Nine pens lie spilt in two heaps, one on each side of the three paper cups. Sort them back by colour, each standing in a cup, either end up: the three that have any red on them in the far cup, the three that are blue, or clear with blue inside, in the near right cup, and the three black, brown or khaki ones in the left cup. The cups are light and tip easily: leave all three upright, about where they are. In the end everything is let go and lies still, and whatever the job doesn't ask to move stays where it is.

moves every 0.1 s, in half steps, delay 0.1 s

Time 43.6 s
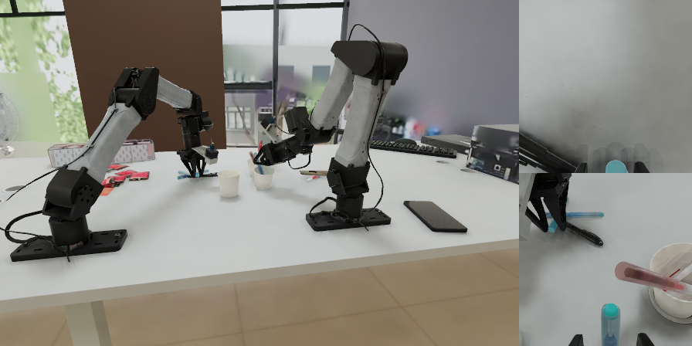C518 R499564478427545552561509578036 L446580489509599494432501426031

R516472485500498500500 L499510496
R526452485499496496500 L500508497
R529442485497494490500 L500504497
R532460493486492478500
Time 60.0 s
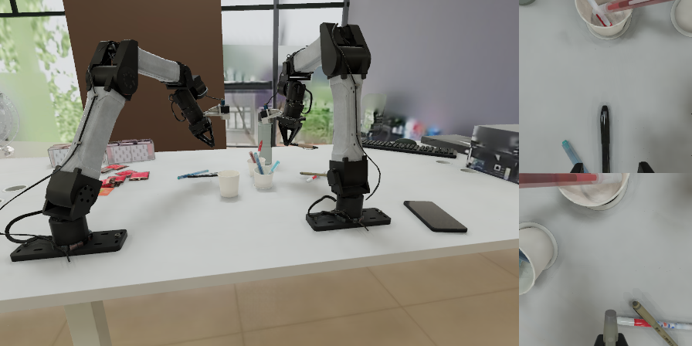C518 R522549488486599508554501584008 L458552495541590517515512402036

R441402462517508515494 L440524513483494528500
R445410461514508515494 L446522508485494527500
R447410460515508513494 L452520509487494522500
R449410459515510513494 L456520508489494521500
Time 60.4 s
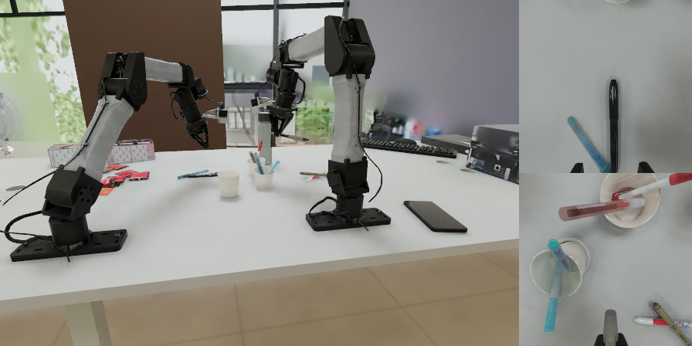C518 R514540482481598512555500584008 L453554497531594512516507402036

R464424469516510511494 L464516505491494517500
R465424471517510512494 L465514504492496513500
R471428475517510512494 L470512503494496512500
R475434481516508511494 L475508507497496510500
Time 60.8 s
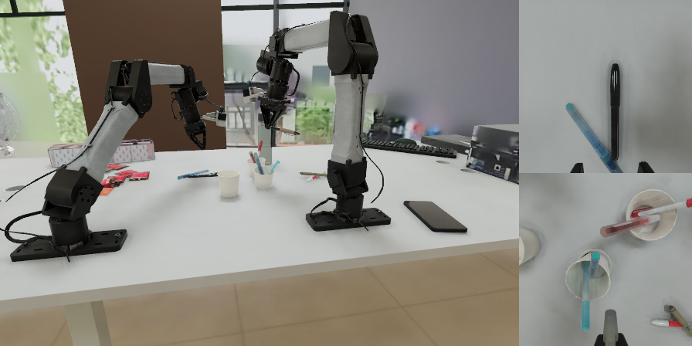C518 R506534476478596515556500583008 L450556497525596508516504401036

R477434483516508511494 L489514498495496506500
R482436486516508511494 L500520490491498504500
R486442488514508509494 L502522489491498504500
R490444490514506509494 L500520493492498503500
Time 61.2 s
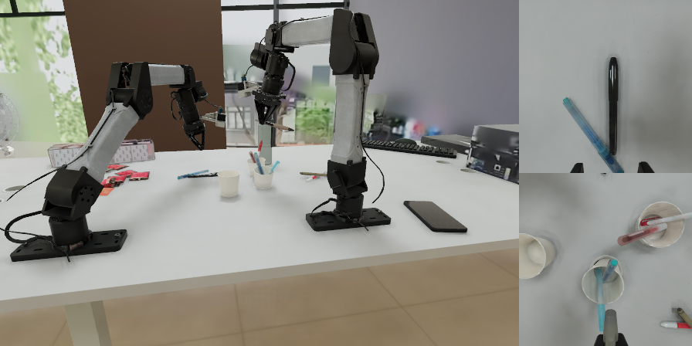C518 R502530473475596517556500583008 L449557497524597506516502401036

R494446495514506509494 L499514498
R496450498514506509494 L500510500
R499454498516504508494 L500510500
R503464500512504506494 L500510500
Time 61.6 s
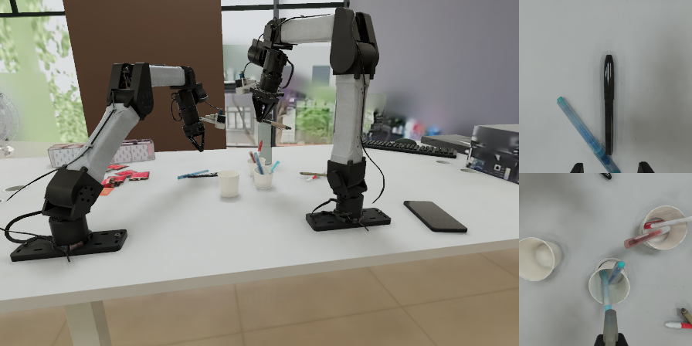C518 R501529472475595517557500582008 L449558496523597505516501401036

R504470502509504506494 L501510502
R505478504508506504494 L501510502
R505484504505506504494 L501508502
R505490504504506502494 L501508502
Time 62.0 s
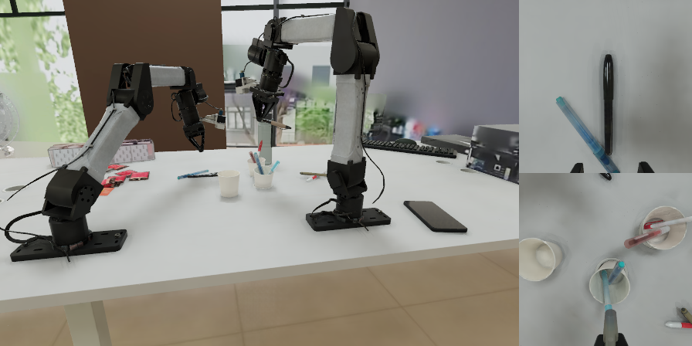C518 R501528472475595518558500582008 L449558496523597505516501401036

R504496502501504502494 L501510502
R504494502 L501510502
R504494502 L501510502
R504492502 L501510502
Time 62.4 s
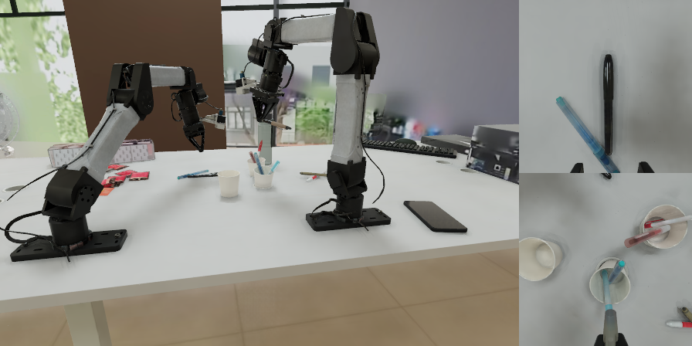C518 R502529472475595517558501581008 L449558496523597505516501401036

R504492502 L501508502
R501492502 L501508502
R501492502 L501510502
R501492502 L501508502
R501492502 L501508502
R501492502 L501510502
R501492502 L501508502
R501492502 L501508502
R501492502 L501508502
R500492500 L501510502
R500492500 L501510502
R490480503514504509494 L512532509500496503500
R478468504526506518494 L523552517502496503500
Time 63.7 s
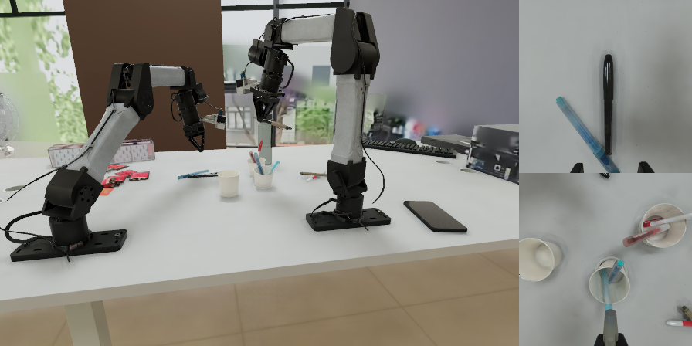C518 R502529472475595518559501580008 L449558496523597505517501401036

R465464504535508526494 L537576522
R452460506540510533494 L547588525
R457464513535510529494 L537574525
R448466517534512532494 L534572525504496502500
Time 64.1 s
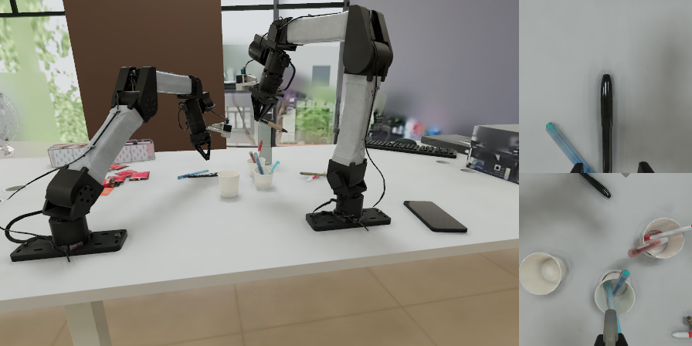C518 R498527470465589529562498579008 L456569497523597503515500401036

R439464519538516537494 L529572525506496501500
R427464513541516541494 L523570523506496501500
R421454512544518545494 L516570518504496502500
R419446516546522548494 L509554516504496502500
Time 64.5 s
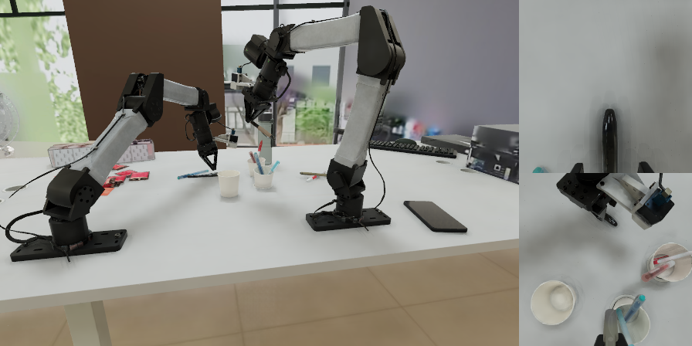C518 R490529468456580541565497576008 L460578498523597503515500401036

R421444518546524550494 L505536516507494502500
R425444517546524553494 L502524516507494502500
R429442516544526555494 L501518514504496502500
R433450518543526553494 L500506507501498502500
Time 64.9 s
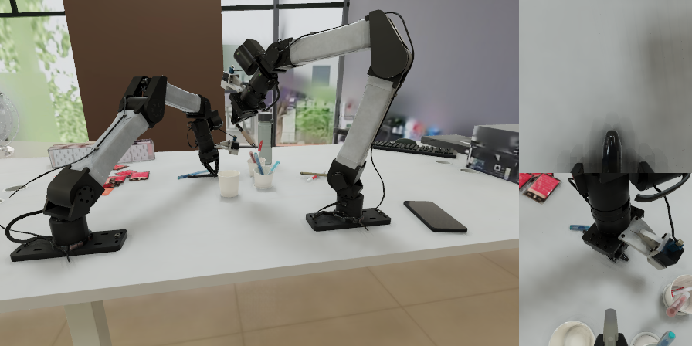C518 R479530465447565555570496571008 L460581499523597504516501401036

R433458518542526551494 L502502499498498501500
R448466517540526550494
R455472514538524547494
R470488513530520540494
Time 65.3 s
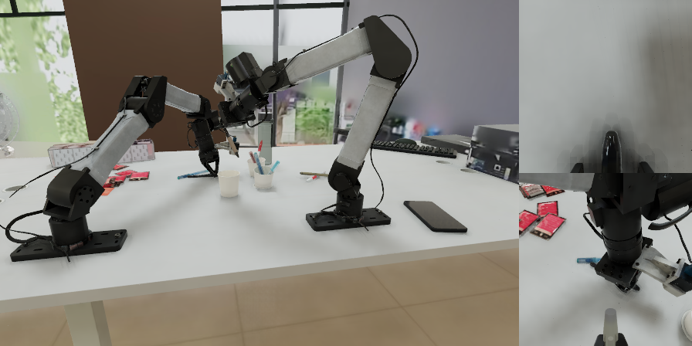C518 R471534464443547567575497566008 L460582498523597504516500401036

R481498512524516535494
R490510510517514529494
R494522505514510525494
R494528502511508522494 L498504501
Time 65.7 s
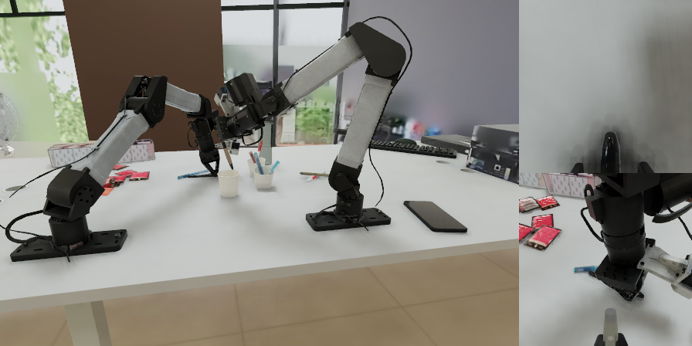C518 R471542464443539572578498563008 L460581498523597504516500401036

R494532499512506519494 L497504500
R494524499511506517494 L497502500
R493514500509506518494
R491498502510506520494 L497502500
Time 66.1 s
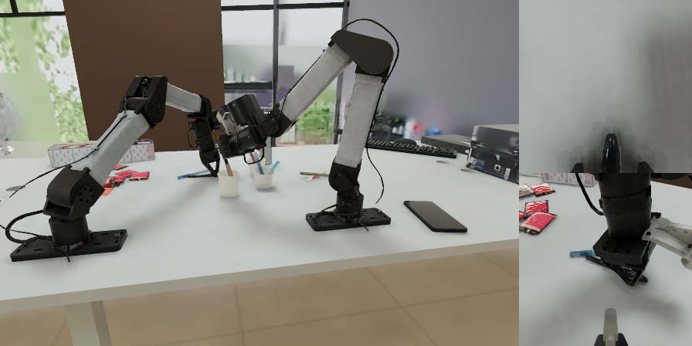C518 R472554463443539572578498562008 L460581498523597504517500401036

R492488503509506518494
R492480503509506516530
R491474504508506514530
R492476503508504514521
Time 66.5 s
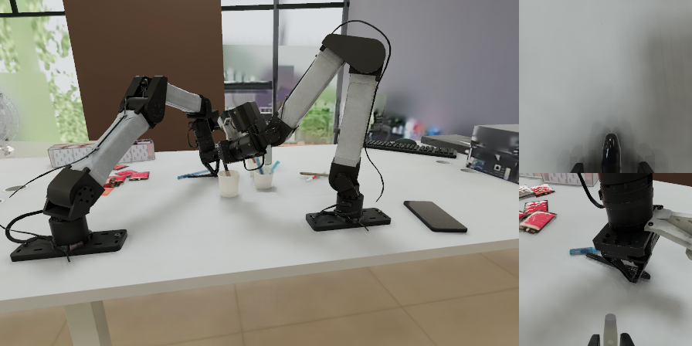C518 R471555463442536573579500562036 L460581498523597504517500401036

R495480504506504511500
R495482504507504510500
R495484504506504508500
R507470492506504508500
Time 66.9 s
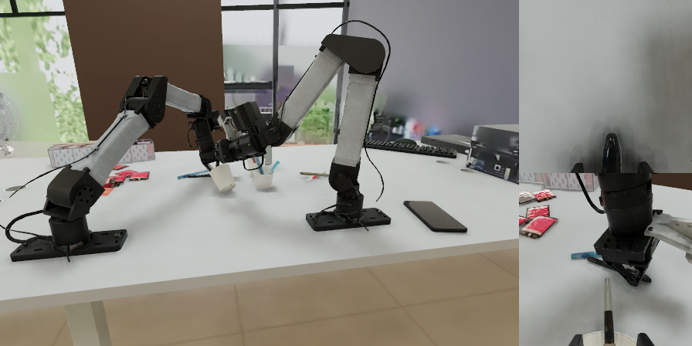C518 R471554463442535574579501562036 L460581498522597504517500401036

R520458480505504506500
R523438470504496502500
R521424469503490498500
R528444487501484484500
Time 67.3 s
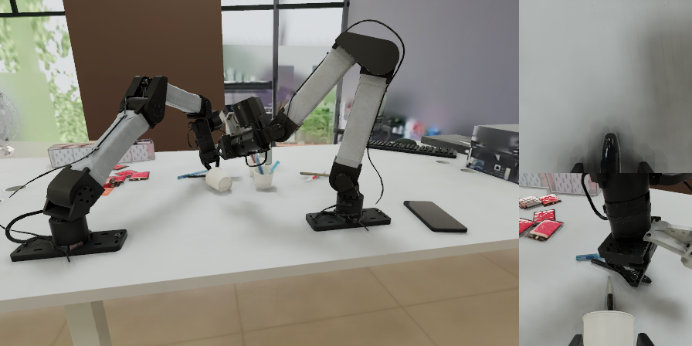C518 R473549460440534573578501563036 L460582498522597504517500401036

R529466498498478471500
R538484511495472461500
R547490515495468456500
R552494516493462455500
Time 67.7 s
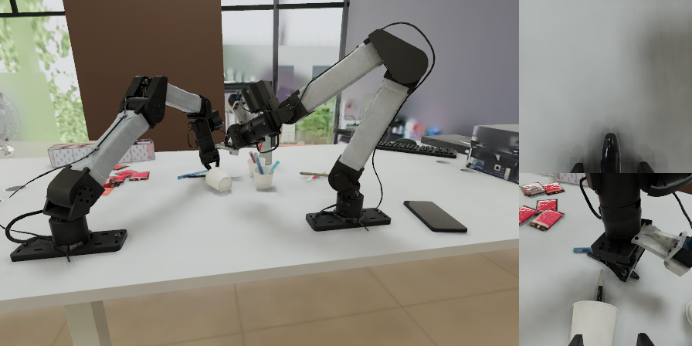C518 R481544462440545566571493570036 L460582498522597504517500401036

R557494515493456455500
R561504517492456456500
R559512515490456457500
R541512504492460466500
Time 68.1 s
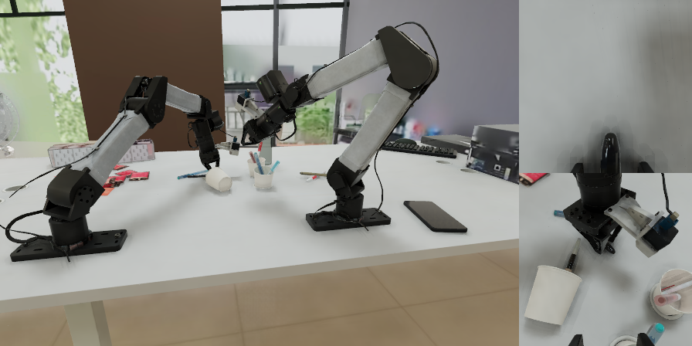C518 R494546469444562555560484579036 L460582498522597504517500401036

R542508506491460469500
R550506512491460469500
R547500515494464472500
R552498518494462472495
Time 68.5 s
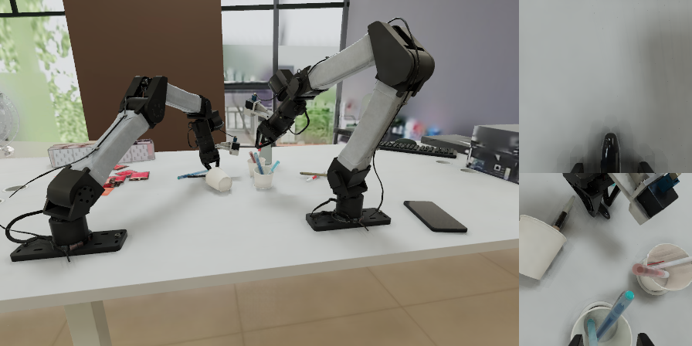C518 R504548473450575543548482586036 L460582498522597504517500401036

R555502516493460470495
R551502517492462473500
R557504519494464472500
R559504518493462470500
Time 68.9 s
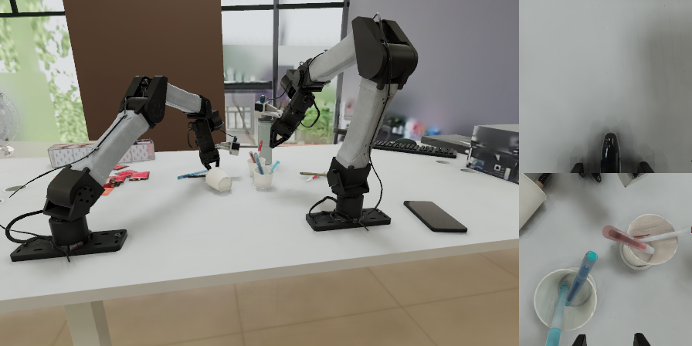C518 R514549478456584532534482592032 L460582498522597504517500401036

R560504520491466472500
R567504522490464470500
R569506521487460467500
R555504513488466471500
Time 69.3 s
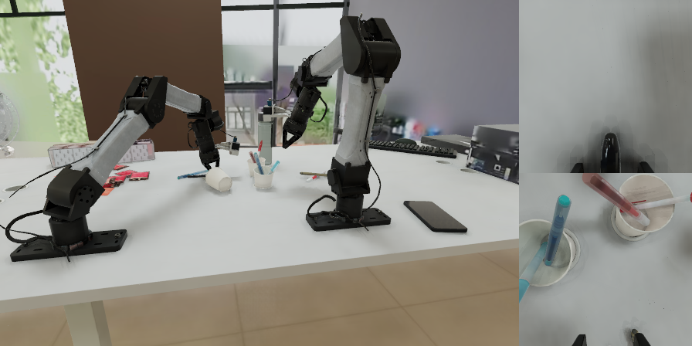C518 R525551483465591522520484597032 L460582498522597504517500401036

R559506515487464467500
R567508515487462462500
R555504513490468470500
R555508513487468467500
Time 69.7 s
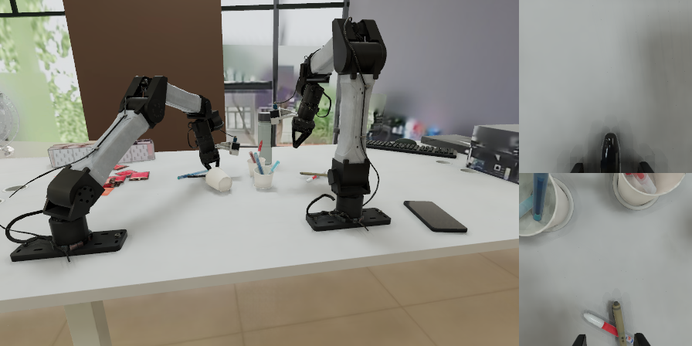C518 R533552489476596513504487599032 L460582498522597504517500401036

R550506507486468468500
R547504509487472470500
R546508508488474471500
R541506501488476471500
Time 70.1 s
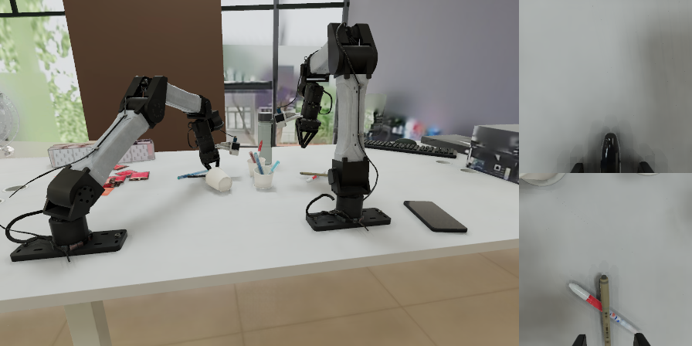C518 R539553492487599506492492599032 L460582498522597504517500401036

R534506502489478476500
R531504501490482477500
R528504501491484482500
R523502500491486484500
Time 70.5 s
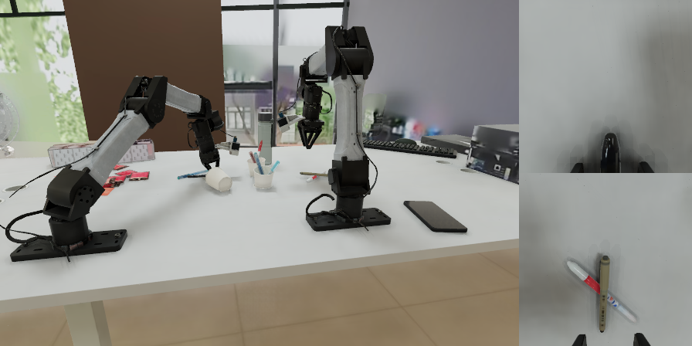C518 R543554493496600503483497599032 L460582498522597504517500401036

R516506498493490490500
R509510496494494492500
R507512492495498496500
R505512494495498496500
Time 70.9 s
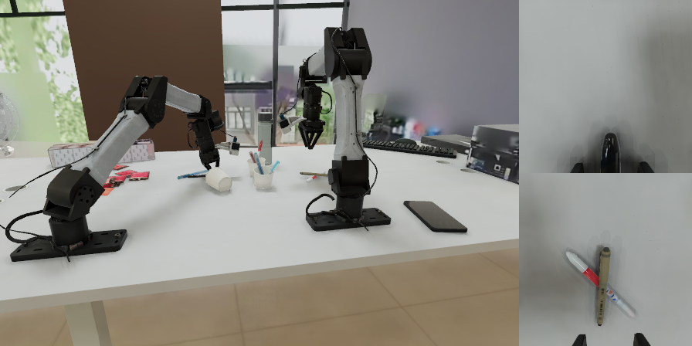C518 R544554494498600502481498598032 L460582498522597504517500401036

R505512494495498496500
R505510494495498496500
R505508494495498496500
R504510492495498496500
R505510494495498496500
R505510494495498496500
R505508494495496496500
R505508494495498496500
R505508494495498496500
R505508494495498496500
R505508494495498496500
R505508494495498496500
R497538490494500495500 L502502506502502499500
R490566487491504494500 L504504512505504496500
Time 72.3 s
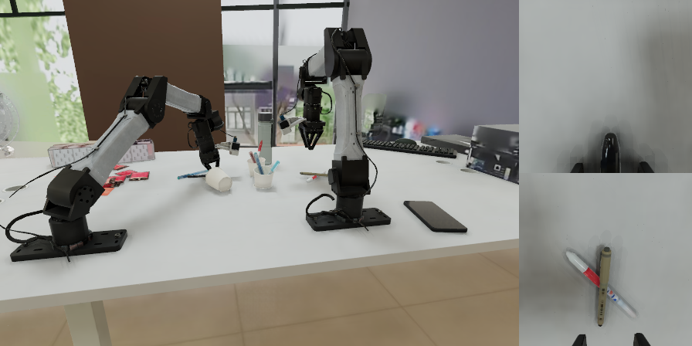C518 R544556493499600501481499598032 L460582498522597504517500401036

R487566490492504493500 L506504511505504496500
R482570503498508497500 L506508508503504498500
R480570513506512498500 L505514504
R482562513507512500500 L504514502
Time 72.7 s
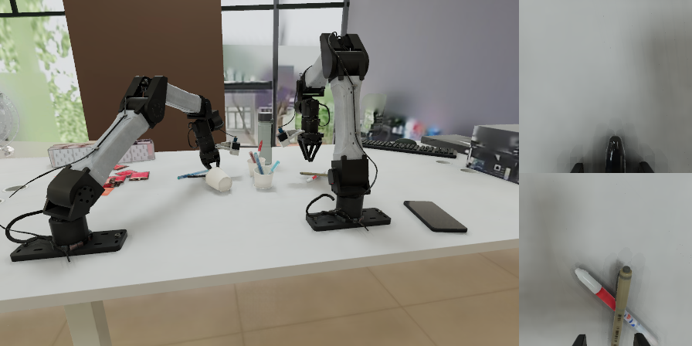C518 R543568491501600495484505599032 L461582499523597505516502401036

R484560512507508500500 L504516502
R485552517507506500500 L504518505
R488548514507502500500 L502518503499502498464
R490544513 L502518503499502498464
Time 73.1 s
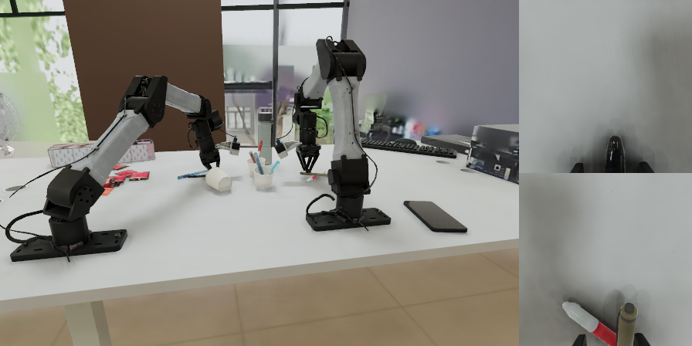C518 R543576490501600495488505599032 L461582499523597505516502401025

R490530510 L504518502499502498486
R490520510 L503520498497502500493
R492504513507502502500 L498490501499502498493
R495496514505502504500 L494460505503500498493
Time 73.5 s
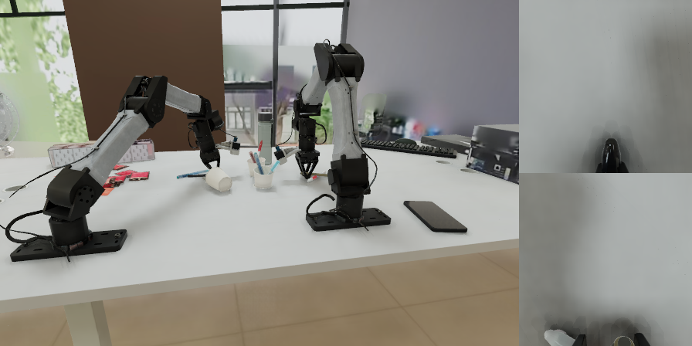C518 R542581492501600497488503599032 L461582499524597506516503401008

R497492512505504504500 L492448506
R497492510505502504500 L488428494506502491493
R494492509 L485412487509504486493
R494492509 L482400466511508479493
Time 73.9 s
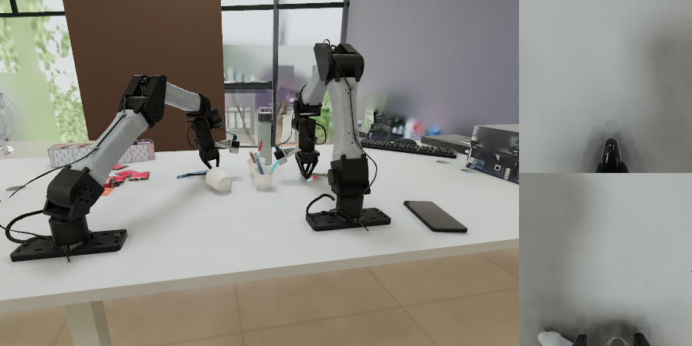C518 R542581492501600498488502599032 L459579498524597505516501401008

R495492506 L487386460517512469493
R495492506 L496394468520512470493
R495492506 L501400469522514466493
R495492506 L503408465523514465493
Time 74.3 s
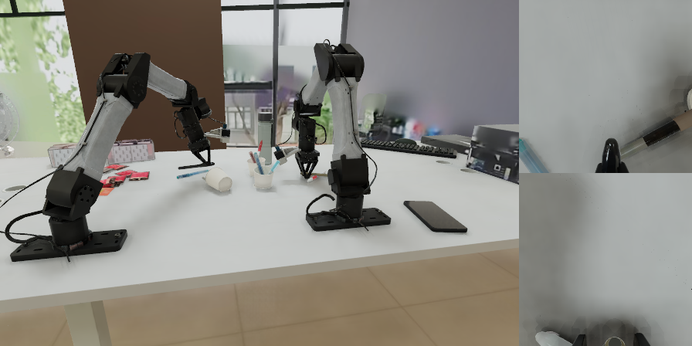C518 R542581492501600498488502599032 L455568490533594508513503401008

R495492506 L500420457519516465493
R494492505 L502412456521516464493
R494492505 L505404456524516462493
R494492505 L506412455522516463493
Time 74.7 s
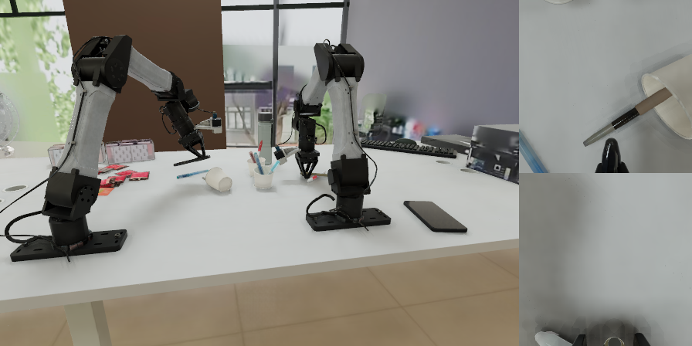C518 R542581492501600499488502599032 L453559480547588511508508401008

R495492504 L508410451522516463493
R495492504 L508410448523518460493
R495492504 L508422454519516465493
R495492504 L510418450521518461493
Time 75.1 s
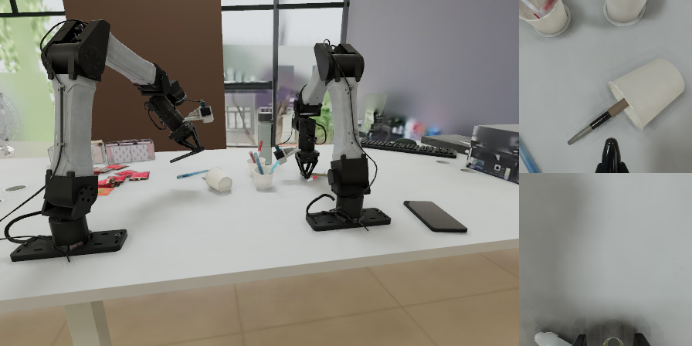C518 R542581492501600499488501599032 L452550471560579514504514401008

R496492505 L511420452523518460493
R496492505 L511432459519516465493
R496492505 L513430465519518465493
R495492504 L515434471519518465493
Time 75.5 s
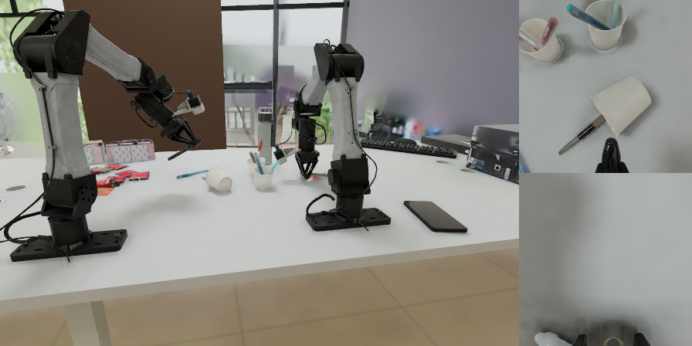C518 R542581492501600499489501599032 L452543464571569515501520402008

R496492505 L513444475517516469493
R496492505 L513444478517514469493
R498492504 L515442483517514469493
R498492504 L512448489515512473493
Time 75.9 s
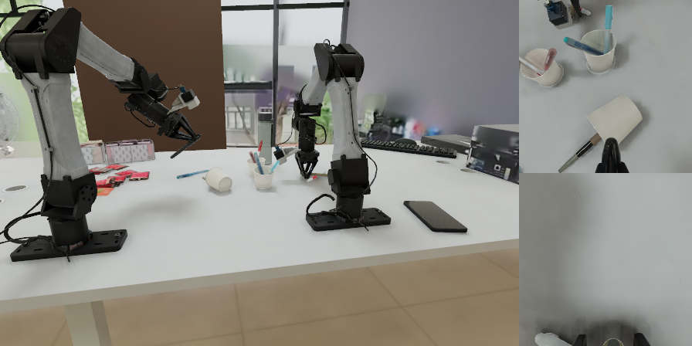C518 R542581492500600499489501599032 L453540460579559514499524403008

R498492504 L510450490515510476493
R498492504 L510452490516510478493
R498492504 L508456491513508480493
R498492504 L508458494512508483493
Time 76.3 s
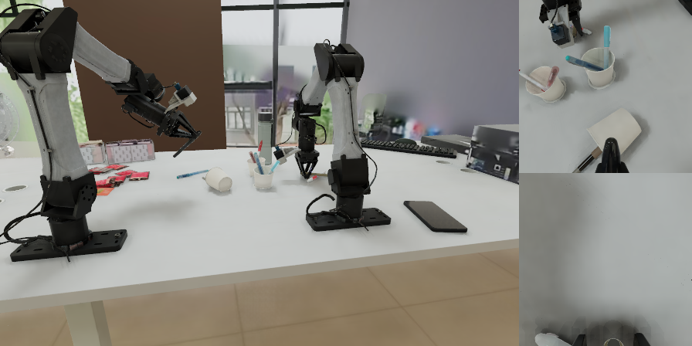C518 R542581492500600499489501599032 L454537458584553513498528404008

R498494504 L506462498510506487493
R498494504 L505466496509506488493
R498494504 L505474494506504491493
R500496503 L507480490502504493493
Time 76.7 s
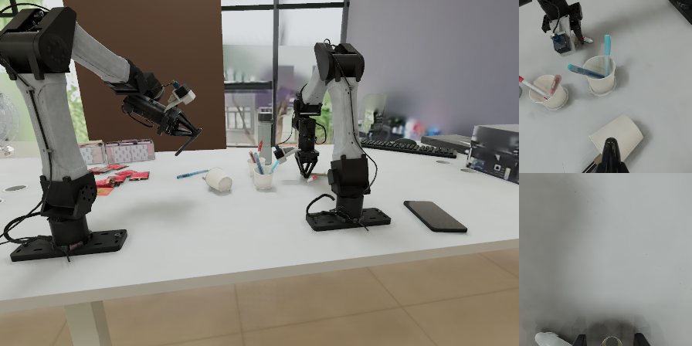C518 R542580493500600499489501599032 L454536458585551513498529404008

R500496503 L508484487499504496493
R500496503 L507480490
R500496503 L507478492
R500496503 L507478492
R500496503 L507478492
L507478492
L507478492
L505478494
